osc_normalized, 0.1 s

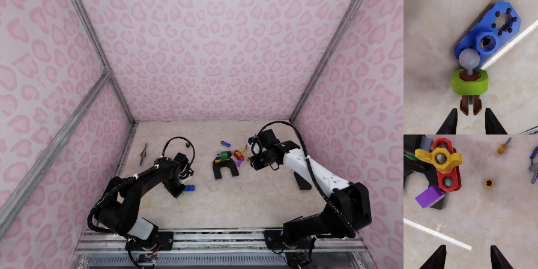R 309 -201 140, 34 11 -93, 40 -91 4, 47. L 201 204 45, -4 2 -100, -70 -72 1, 32. Camera -133 67 872, 66 0 -75, -1 -100 -1

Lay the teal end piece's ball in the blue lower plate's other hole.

[0.000, 0.000, 0.000, 0.000, 0.000, 0.000, 0.00, 0.000, 0.000, 0.000, 0.000, 0.000, 0.000, 0.31]
